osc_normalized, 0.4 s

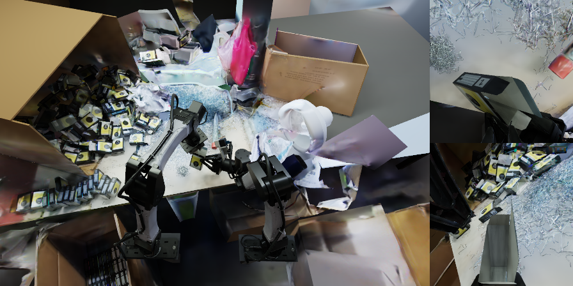R 348 38 93, 31 94 -13, 71 -31 -63, 22. L 364 64 153, 7 -14 -99, 61 -78 16, 10. Camera -92 -6 978, 51 0 -86, 2 -100 1

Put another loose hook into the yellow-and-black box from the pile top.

[0.000, 0.000, 0.000, 0.000, 0.000, 0.000, 0.59, -0.094, 0.278, -0.022, 0.024, 0.050, 0.305, 0.64]
